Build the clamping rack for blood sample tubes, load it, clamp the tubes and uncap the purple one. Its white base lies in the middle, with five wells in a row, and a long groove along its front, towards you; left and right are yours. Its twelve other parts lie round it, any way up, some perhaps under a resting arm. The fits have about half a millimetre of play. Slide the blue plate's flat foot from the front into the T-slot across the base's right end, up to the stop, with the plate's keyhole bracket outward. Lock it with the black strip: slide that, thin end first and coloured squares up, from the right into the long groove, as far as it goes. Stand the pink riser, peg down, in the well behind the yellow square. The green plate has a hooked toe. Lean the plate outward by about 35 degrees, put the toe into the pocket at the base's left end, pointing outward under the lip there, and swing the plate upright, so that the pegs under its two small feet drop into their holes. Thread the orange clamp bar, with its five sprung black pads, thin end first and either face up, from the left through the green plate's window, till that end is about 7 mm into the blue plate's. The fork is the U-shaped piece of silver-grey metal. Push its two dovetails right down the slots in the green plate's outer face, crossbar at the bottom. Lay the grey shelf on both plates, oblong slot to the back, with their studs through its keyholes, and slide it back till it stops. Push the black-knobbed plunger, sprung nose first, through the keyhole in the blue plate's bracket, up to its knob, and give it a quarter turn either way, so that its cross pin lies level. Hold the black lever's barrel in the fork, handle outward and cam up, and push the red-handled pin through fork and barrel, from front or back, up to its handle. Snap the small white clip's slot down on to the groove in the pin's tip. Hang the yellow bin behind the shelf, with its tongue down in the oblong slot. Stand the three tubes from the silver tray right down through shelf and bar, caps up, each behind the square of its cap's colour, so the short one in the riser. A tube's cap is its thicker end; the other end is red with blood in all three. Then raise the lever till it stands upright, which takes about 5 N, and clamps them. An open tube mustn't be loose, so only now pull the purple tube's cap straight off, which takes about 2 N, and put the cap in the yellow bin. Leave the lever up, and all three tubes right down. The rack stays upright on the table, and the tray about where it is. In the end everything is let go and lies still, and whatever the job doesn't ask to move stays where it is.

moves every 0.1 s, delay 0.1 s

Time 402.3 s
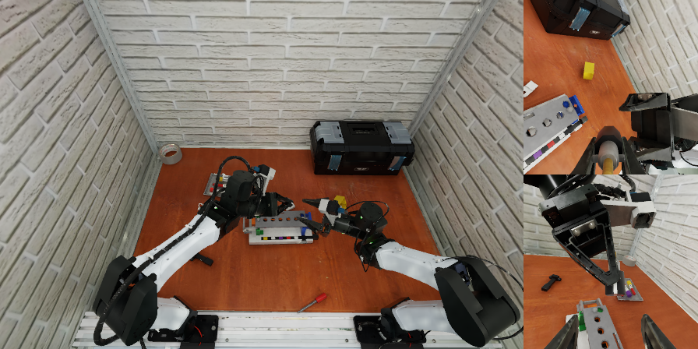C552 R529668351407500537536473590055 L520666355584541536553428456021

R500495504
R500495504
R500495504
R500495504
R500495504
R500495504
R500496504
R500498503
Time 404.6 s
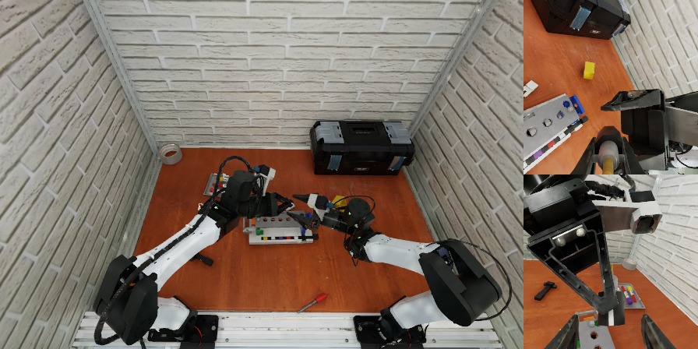C552 R522668355407498537536475590055 L520667355584541535553428456021

R494496502
R495496501
R496497501
R498497500
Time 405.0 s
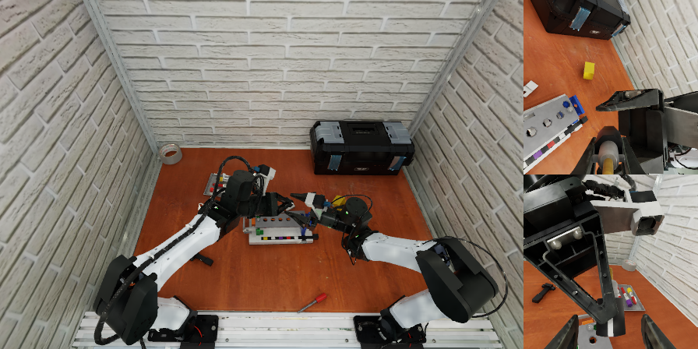C552 R520668356407498537536474590055 L520666355584541536553428456021

R498497499
R499497499
R499497499
R499497499
R499497499
R499497499
R499497499
R499498499
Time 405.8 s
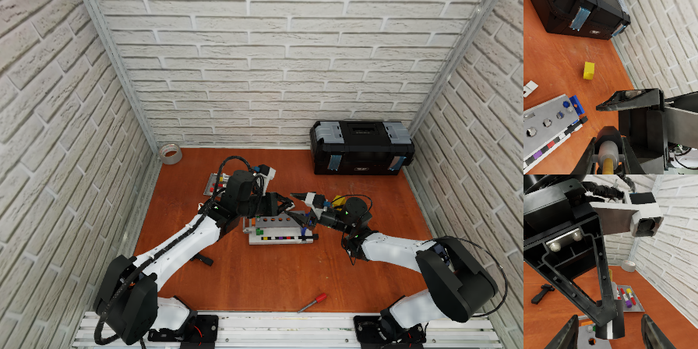C552 R520667356407497537537474589055 L520666355584541536553428456021

hold
hold
hold
R500501500499500500460
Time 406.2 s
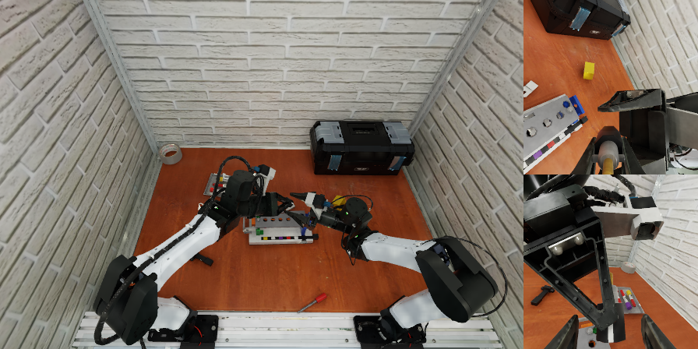C552 R520667355407496537537474589055 L520666355584541536553428456021

R500501500499500500460
R500501500499500500465
R500501500500500500479
R500501500499500500480
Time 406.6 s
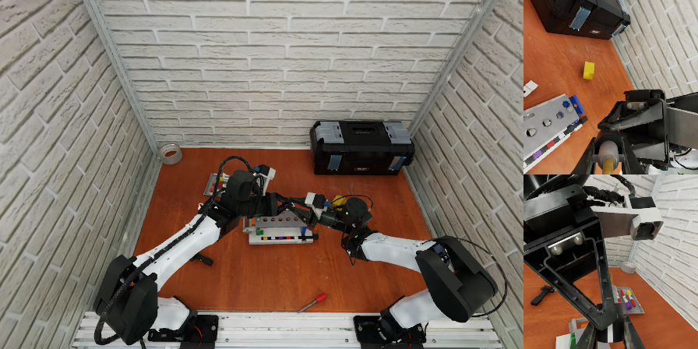C552 R520667355407496537537474589022 L520666355584541535553427457021

R500501500499500500480
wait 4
L500500500500501500519
L500500500500501500519
L500500500500501500517
hold
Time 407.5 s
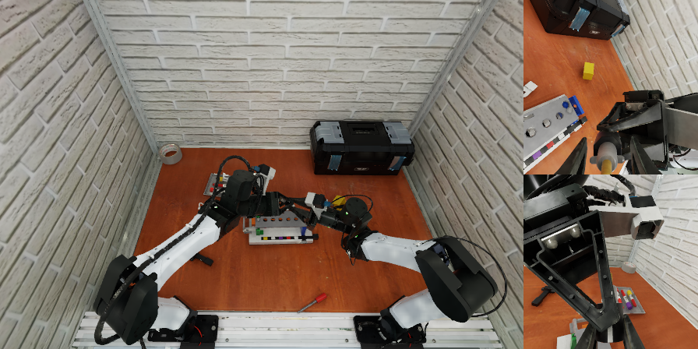C552 R520667355407496537537475590021 L520666355584540535553427456039

L500502498
L500502499
L497500498
L494499497
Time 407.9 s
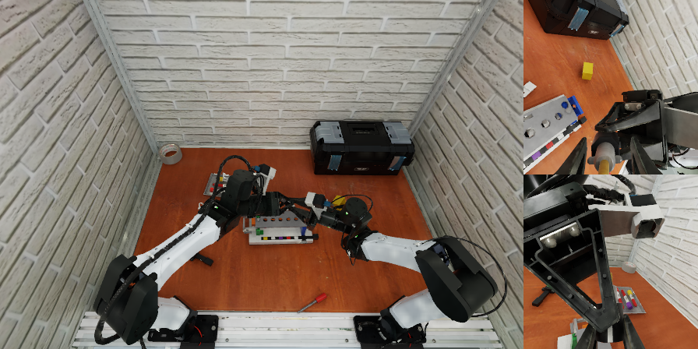C552 R520667355407496537537475590021 L521666355585540535553427456039

L485496494
L478493490500499501500
L466494485499499504500
L458498481498499507500
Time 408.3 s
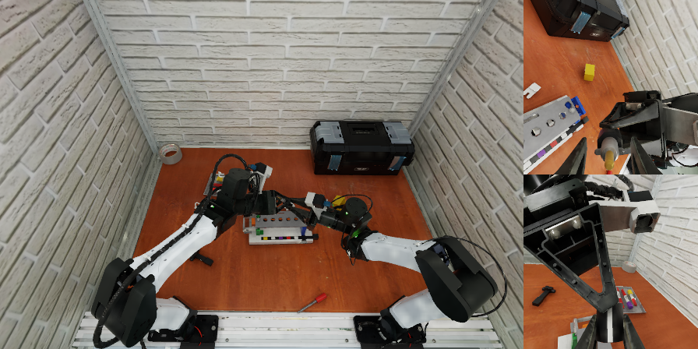C552 R520667355407497537537475590021 L517664355584539536553428455039

L466507483496500508500
R501500500 L466519484494500511500
R502500500 L464526484493499513500
R502500500 L459525484493498515500
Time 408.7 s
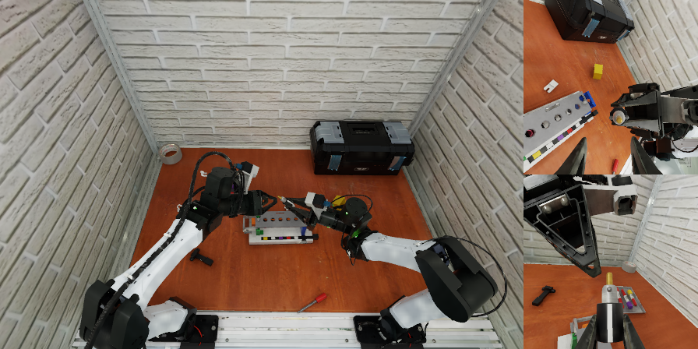C552 R520667355407497537537475590021 L506662353581544539558431456039

R508501501500499499490 L455523483494498516500
R513502501499499497490 L455525482494498517500
R517502501499498496490 L454526483494498517500
R515500498499497497490 L466521484495499514500
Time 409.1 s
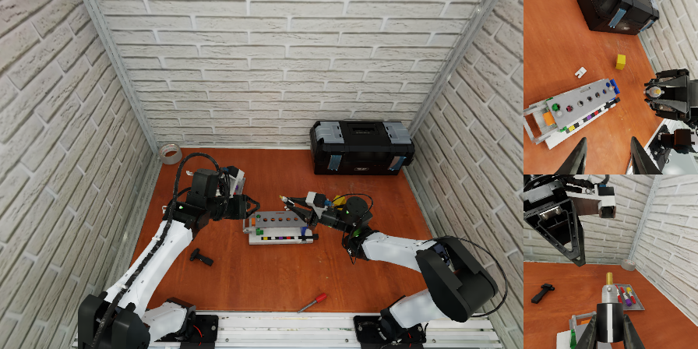C552 R522668357408499538537476590021 L493668352572556540569438462039

R520500496499495496490 L465520484496499514500
R526502495498494494490 L462520485496498515500
R533504496496493492490 L454521486496496517500
R524503494497493494490 L464517486496497514500
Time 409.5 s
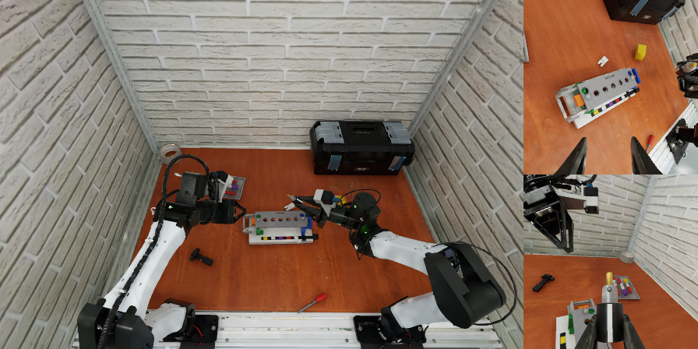C552 R529669359408504538536476590021 L482673351564565541577446465039

R523507493496491492490 L465518485495498515500
R527512493494490490490 L462519485495498516500
R533513494494490489490 L455522485495497518500
R527509492495491492490 L464519485495498514500
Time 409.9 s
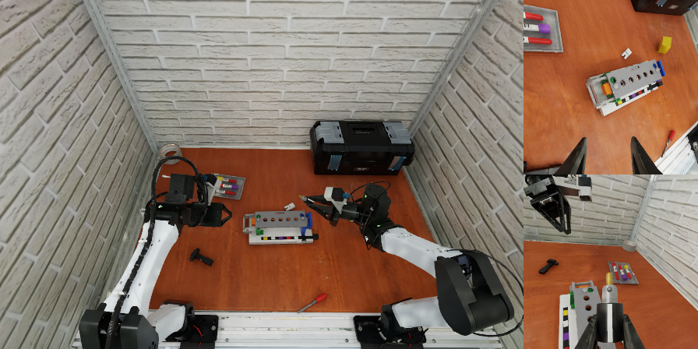C552 R539672361407514535531477592021 L471677350554573542584456469039

R523515488493489491490 L465520484494498515500
R523520488492488490490 L463522483494498515500
R527523490491488489490 L456524483493497517500
R522523490491491492490 L465522483493497514500
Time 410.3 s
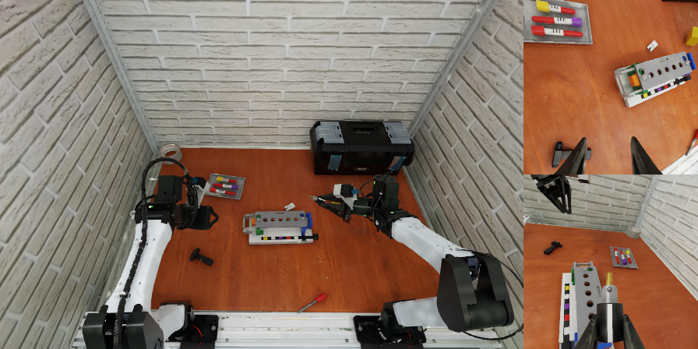C552 R548674363408525530525476594021 L459681349542580543590468472039

R519529485489490492490 L466525481492498514500
R518529484488489492490 L464528481491498515500
R521528489489489491490 L456531480490496516500
R517521488490492494490 L467529480490497513500
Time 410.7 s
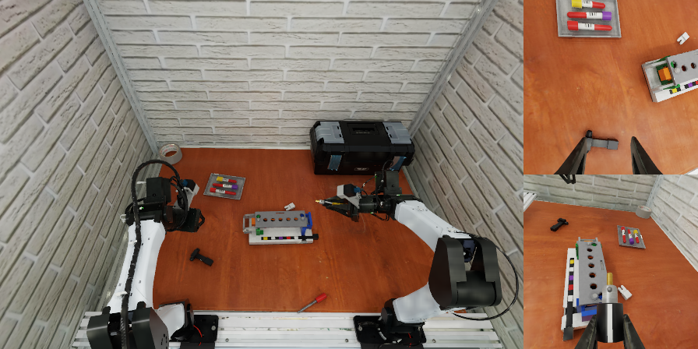C552 R555682364411539523516480597021 L448684349529584545595480476039

R515528486489492492490 L469528480490498512500
R514533487488492490490 L468528480490498513500
R515534493489493489490 L468527481491497512500
R511537493489494489490 L474525483491497510500
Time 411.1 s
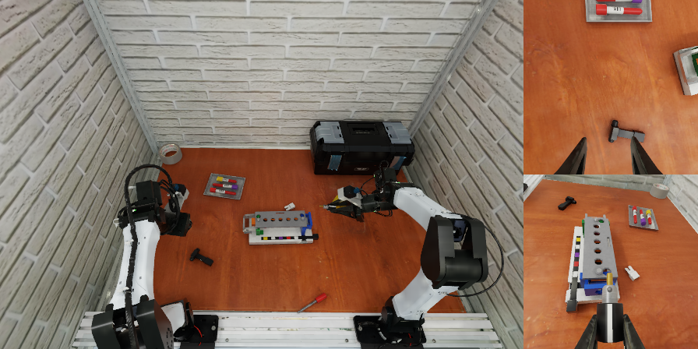C552 R560691365414550514507486599021 L437688347517589543597492479039

R507534492489495490490 L482520485492498508500
R503531493490495492490 L486517486493499506500
R501524493492496494490 L490516486494499504500
R497519492493497496490 L494515486494499502500
